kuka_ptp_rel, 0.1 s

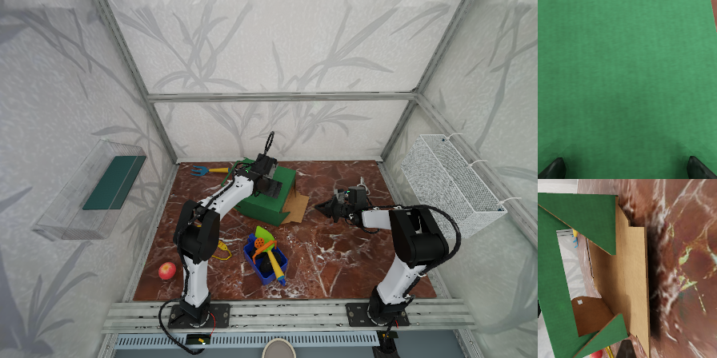R joints 5 103 46 16 -44 57, 396 -148 68, 47 75 -47, -24 -40 -88, 0. L joints -29 112 92 -35 -2 -2, 453 63 139, 52 -25 -82, -43 -90 0, 84. Camera -133 63 882, 65 0 -76, -1 -100 -1

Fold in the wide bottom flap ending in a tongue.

R: PTP_REL {A1 0.23, A2 1.62, A3 1.60, A4 -1.60, A5 -0.18, A6 -1.56}
L: GRIP(84.6)
